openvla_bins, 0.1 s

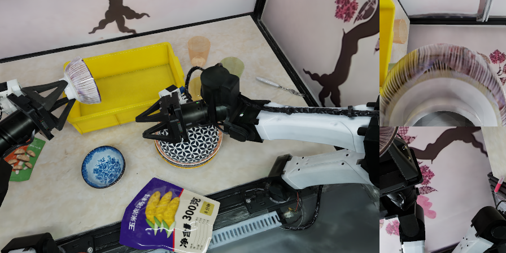R -100 -1 560, -97 23 3, 19 71 67, 45. L -272 -71 542, 57 -67 48, 8 -54 -84, 45. Camera 711, 0 -50 -87

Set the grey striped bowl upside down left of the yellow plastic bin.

125 131 130 128 138 124 125 120 127 132 124 120 125 0
